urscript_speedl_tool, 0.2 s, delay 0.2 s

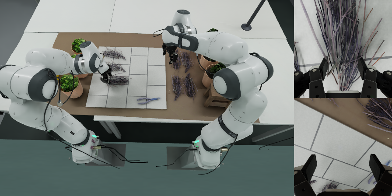R 134 886 749, -15 99 -9, 43 -1 -90, 87. L -279 1009 668, 21 98 -4, -13 -2 -99, 58. Camera 1036, 0 89 45, 100 0 0

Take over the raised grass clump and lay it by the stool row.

speedl(in_tool([-0.067, -0.038, 0.002, 0.07, -0.03, 0.28]), a=5) # right
rq_move(3) # right
speedl(in_tool([0.071, -0.022, -0.061, 0.02, 0.00, -0.08]), a=5) # left
rq_move(202) # left
